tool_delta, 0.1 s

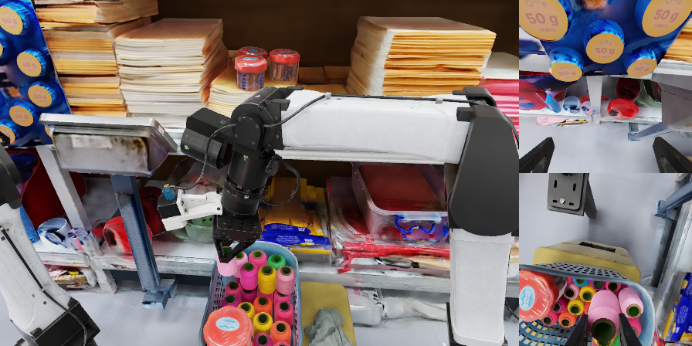R -63 379 365, -29 96 -5, -13 1 99, 29. L -556 265 550, 8 56 83, 100 -6 -6, 95. Camera 305, -1 53 85, 100 2 0

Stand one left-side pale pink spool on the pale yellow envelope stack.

R508488469497499508490 L500500500500500500501
